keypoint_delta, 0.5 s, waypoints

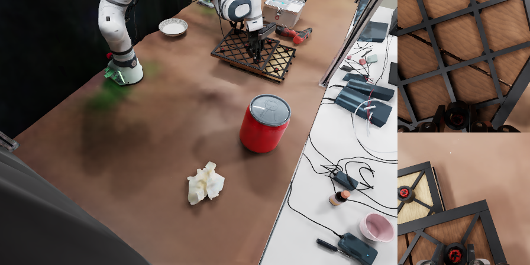R 319 741 989, 27 93 -26, -71 1 -70, 26. L 242 745 1274, 0 100 0, -100 0 3, 27. Camera 859, 0 83 56, 100 0 0

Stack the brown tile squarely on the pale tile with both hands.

R606501500481500482518499518 L602498497526501501473501502
